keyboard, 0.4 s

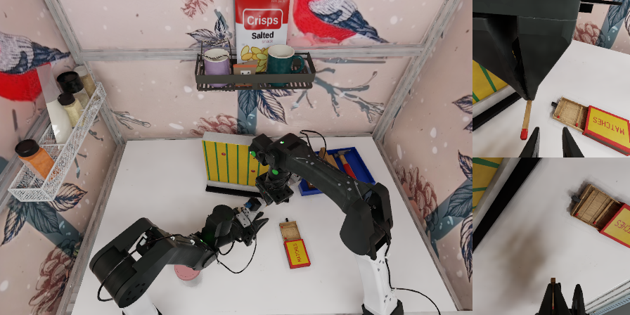R 98 743 451, -9 100 -3, 57 2 -82, 3. L 77 770 411, 80 31 51, 55 -3 -84, 24. Camera 888, -1 76 65, 100 1 0

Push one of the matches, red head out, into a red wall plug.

R> d1 r1 s3 k1 x3 L> a2 f1 w3 q1 x1
